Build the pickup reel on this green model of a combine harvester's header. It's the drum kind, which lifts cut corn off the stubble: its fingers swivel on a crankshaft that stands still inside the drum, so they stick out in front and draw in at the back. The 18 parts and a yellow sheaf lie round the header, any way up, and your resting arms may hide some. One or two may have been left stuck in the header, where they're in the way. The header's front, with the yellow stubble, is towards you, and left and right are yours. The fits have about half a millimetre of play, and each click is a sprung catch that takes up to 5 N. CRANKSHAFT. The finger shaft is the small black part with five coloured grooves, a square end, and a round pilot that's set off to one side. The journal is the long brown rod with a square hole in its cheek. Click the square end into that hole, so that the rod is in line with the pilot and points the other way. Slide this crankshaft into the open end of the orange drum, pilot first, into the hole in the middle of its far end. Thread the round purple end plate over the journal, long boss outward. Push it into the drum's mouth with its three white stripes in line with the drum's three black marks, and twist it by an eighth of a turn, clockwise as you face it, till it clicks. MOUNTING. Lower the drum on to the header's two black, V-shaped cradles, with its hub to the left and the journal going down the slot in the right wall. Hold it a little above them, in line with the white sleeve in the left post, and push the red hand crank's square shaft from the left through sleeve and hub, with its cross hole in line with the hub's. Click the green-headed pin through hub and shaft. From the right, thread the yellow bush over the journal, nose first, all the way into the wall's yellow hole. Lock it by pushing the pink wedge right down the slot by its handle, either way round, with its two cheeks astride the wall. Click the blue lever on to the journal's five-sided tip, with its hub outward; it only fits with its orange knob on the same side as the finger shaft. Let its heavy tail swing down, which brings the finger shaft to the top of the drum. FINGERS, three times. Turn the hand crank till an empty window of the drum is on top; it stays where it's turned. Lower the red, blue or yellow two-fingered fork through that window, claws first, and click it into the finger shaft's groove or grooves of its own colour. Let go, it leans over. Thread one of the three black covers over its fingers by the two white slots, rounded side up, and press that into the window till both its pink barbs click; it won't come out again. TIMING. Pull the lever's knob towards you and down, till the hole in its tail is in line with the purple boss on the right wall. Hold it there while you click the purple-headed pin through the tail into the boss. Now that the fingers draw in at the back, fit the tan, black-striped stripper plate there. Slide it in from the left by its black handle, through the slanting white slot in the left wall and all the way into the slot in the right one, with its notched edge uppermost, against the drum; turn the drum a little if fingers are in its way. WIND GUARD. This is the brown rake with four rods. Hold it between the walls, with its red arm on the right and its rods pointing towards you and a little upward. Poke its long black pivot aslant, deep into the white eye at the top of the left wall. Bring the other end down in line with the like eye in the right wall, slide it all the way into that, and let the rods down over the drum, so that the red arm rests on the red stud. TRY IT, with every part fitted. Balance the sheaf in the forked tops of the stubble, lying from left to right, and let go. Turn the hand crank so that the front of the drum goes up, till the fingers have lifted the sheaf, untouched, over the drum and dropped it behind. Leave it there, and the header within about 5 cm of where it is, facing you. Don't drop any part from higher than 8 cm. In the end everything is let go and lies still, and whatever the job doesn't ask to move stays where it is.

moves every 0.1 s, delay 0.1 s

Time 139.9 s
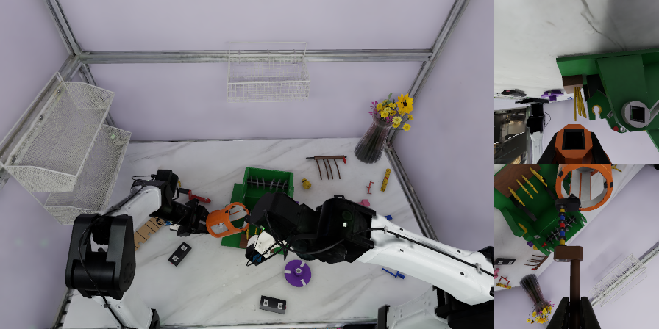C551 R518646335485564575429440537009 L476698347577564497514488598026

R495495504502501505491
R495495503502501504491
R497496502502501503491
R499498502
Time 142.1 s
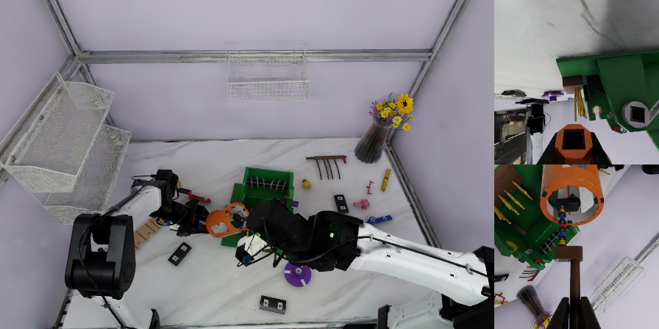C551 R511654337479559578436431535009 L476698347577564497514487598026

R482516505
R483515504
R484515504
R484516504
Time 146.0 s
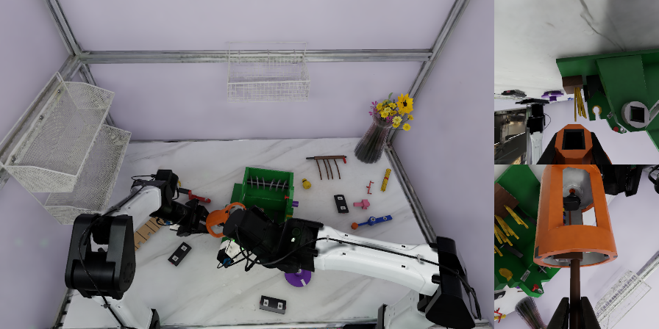C551 R501666341480559578436431535009 L476698347577564497514487598026

R499501499
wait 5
R498501499
R496502498500500499491
R495502498
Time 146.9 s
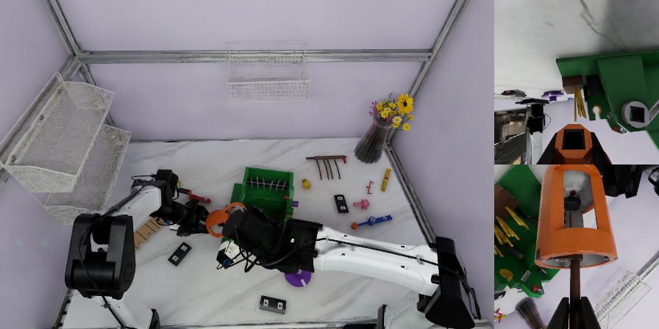C551 R501666340480559578436432535009 L476698347577564497514487598026

R495502499
R496499501
R497498502
R496498502
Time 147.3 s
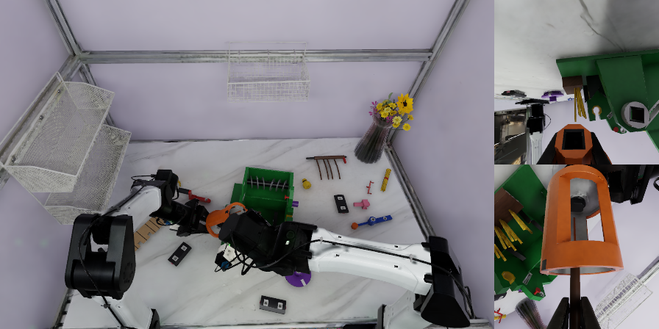C551 R500668340481559578435433535009 L476698347576564497514487598026

R496498501
R495499500
R495499499499499502491
R494499499
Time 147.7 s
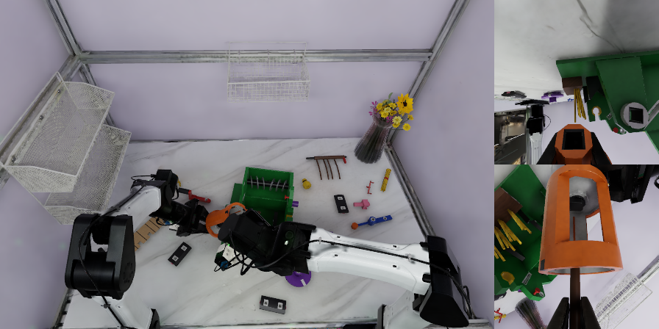C551 R500669340482559579435433535009 L476698348576565497514487598026

R493500498498498502491 L502499499
R494500498498498502491 L502499499
R494499498498498502491
R494499498498498502491
R494500498498498502491
R494499498498498502491
R494500498498498502491
R494499498
R495499499
R496499499
R497500499
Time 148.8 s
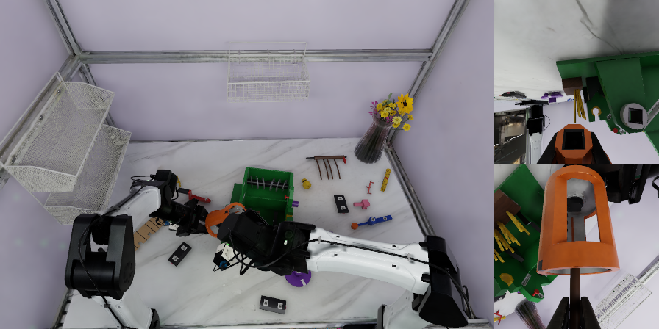C551 R499668340481559578435432535009 L475698348576565497514487598026

R497500499
R498500499
R498501499
R498501499
R498501499
R498501499
R499501499
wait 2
R500500499
R501499499
R501498499500500500491
R502496500
R502497500
R503497500
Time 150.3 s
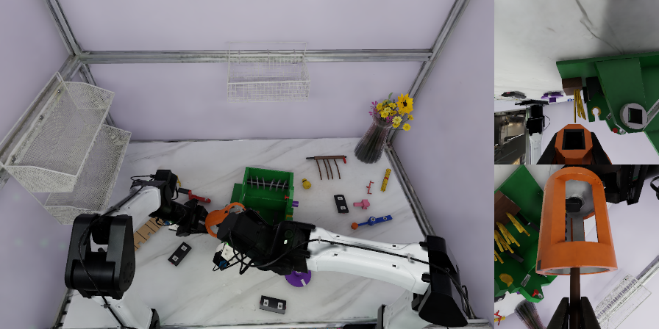C551 R499668340480560578435432535009 L475698348576565498514487598026

R503497500
R503497500
R503497500
R503497500
R502497500
R502497500
R502497500
R502497500
R502497500
R502497500
R502497500
R501498500
hold
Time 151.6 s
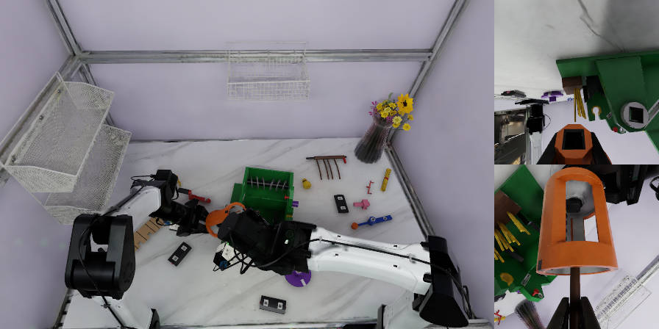C551 R499668340480560578435432535009 L476698348577564497514487598026

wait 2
R501499501501500500514
R501499501501500500512
R501499501501500500510
R504498503502502498500 L495503502500499503490
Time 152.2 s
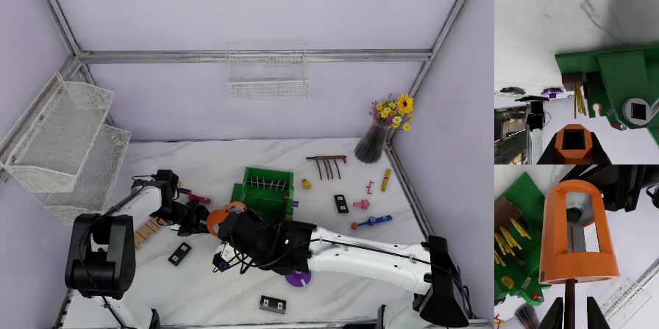C551 R498668339478561576436432536020 L477697347578562497514487598026

R505498503503502498500 L494505502500499504490
R505498503503502498500 L494505502500499504490
R506495500503502498500 L494505502500499504490
R507493496502502498500 L494504502500499504490
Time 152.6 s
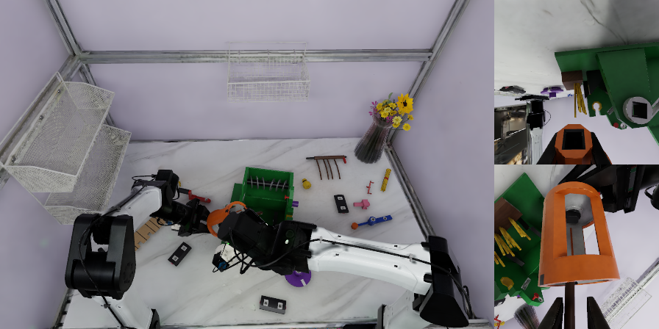C551 R498668339478560577436432535020 L477697347578562497514487598026

R508490489 L496504501500500504490
R509486484 L497503501
R511480480 L498501501
R512478478
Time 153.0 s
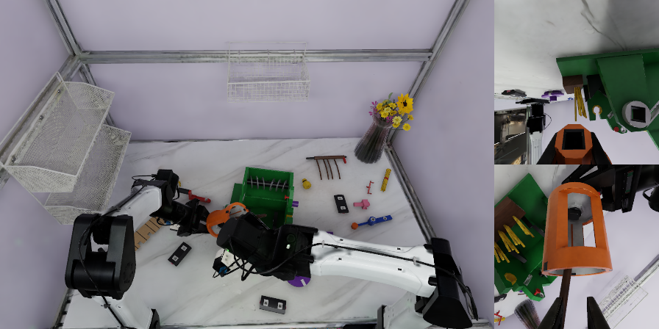C551 R499665335478560577435432534020 L476698347576565497515488598026

R512485485
R511492493500503498500
R510499500500503497500
R508500502500503497500
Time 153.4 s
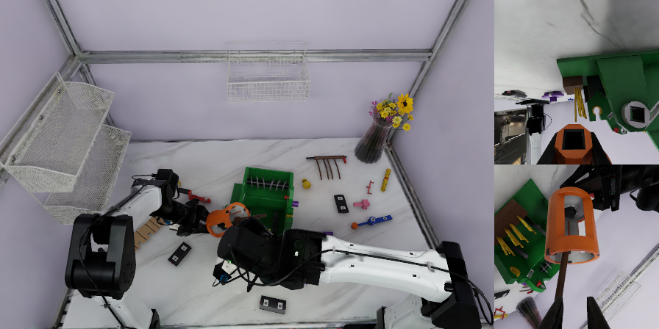C551 R500661331477560577436431534020 L476698347576565497515488598026

R506499502
R506499502
R504499502
R503501502
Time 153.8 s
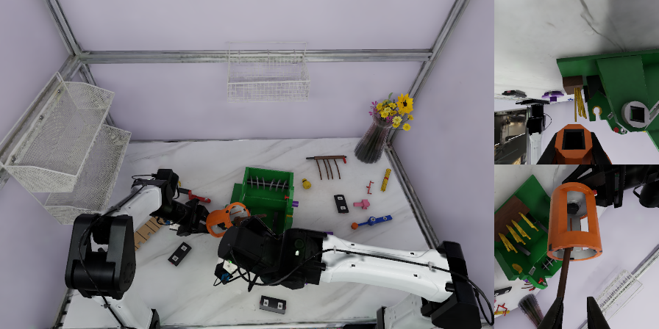C551 R501661331479560577435432535020 L476698347576565497515488598026

R502500501
hold
hold
hold
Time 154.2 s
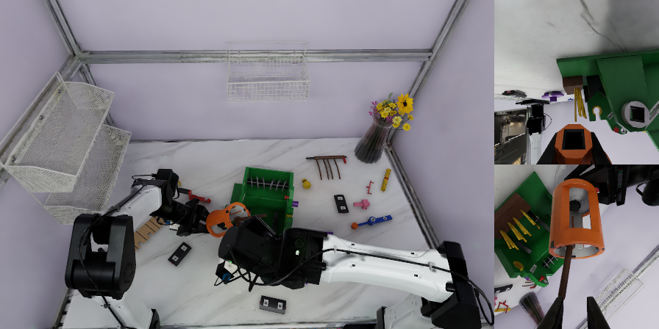C551 R502661331480560578435433535020 L476698347576565497515488598026

hold
L493501504500497499490
L485501508500494499490
L477500511500491499490
L474500512500490499490
